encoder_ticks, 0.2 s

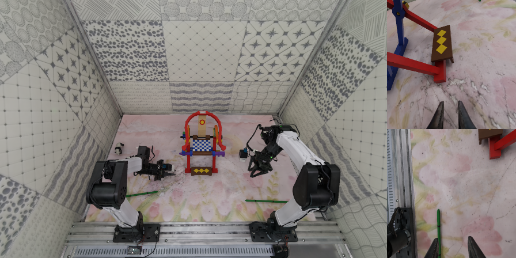R joints 2 94 77 -90 -26 -87, 225 -225 144, -28 43 -86, 95 -3 -32, 36. L joints -1 96 41 -25 58 95, 265 160 55, 8 -85 -51, -97 6 -25, 18. Camera -118 57 881, 64 -1 -77, 0 -100 0
2068,3116,2925,1028,1754,1063,36,2036,3143,2519,1764,2703,3129,18

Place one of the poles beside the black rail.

2151,3045,2833,1051,1894,1150,35,2036,3143,2519,1764,2703,3129,18
